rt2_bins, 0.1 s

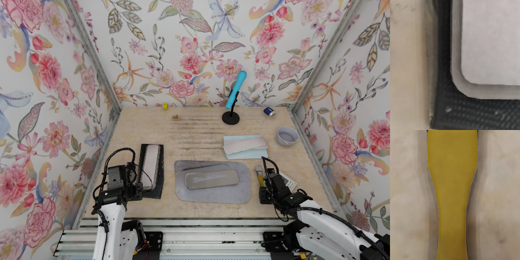R 198 -253 16, 51 -2 -86, -2 -100 1, 39. L 182 330 88, 47 2 -88, 4 -100 0, 39. Camera -124 67 863, 64 1 -77, 0 -100 -1

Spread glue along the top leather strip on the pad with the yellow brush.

0 128 128 128 128 128 128 149 128 128 128 128 128 128 149
